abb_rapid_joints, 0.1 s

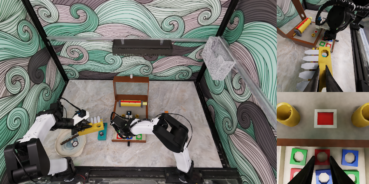R joints 60 112 67 -28 24 56, 263 3 25, 49 2 -87, 0 -100 -2, 36. L joints 16 73 46 -60 54 86, 223 221 156, 24 -79 -57, -96 -29 1, 14. Camera -172 -52 900, 66 0 -75, 0 -100 1
T_ROB_R: MoveAbsJ [59.5,112.1,66.5,-27.6,23.7,56.4], vmax, fine, tool0;
T_ROB_R: g_MoveTo 36.0;
T_ROB_L: MoveAbsJ [15.8,73.3,45.9,-60.5,54.4,86.4], vmax, fine, tool0;
T_ROB_L: g_MoveTo 14.2;

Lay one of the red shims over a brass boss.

T_ROB_R: MoveAbsJ [59.6,111.9,67.3,-30.3,23.7,56.5], vmax, fine, tool0;
T_ROB_R: g_MoveTo 24.9;
T_ROB_L: g_MoveTo 0.0;
